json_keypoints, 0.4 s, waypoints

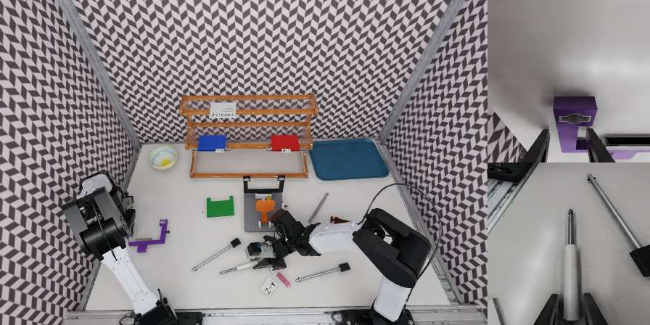R 173 43 14, -19 74 -64, 97 24 -1, 26. L 283 506 16, -27 -1 -96, 6 -100 0, 38. Camera -104 64 875, 64 1 -77, -1 -100 -2
{"right": {"points": [196.2, -46.4, 91.5, 151.0, 37.1, 14.6, 195.9, 48.3, 14.2]}, "left": {"points": [315.7, 507.8, 131.2, 284.4, 477.4, 15.7, 281.1, 535.1, 15.9]}}

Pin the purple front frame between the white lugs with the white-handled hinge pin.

{"right": {"points": [196.3, -46.2, 91.7, 163.9, 40.4, 14.6, 183.3, 45.2, 14.4]}, "left": {"points": [315.7, 507.9, 131.1, 283.4, 496.4, 15.7, 282.3, 516.3, 15.8]}}
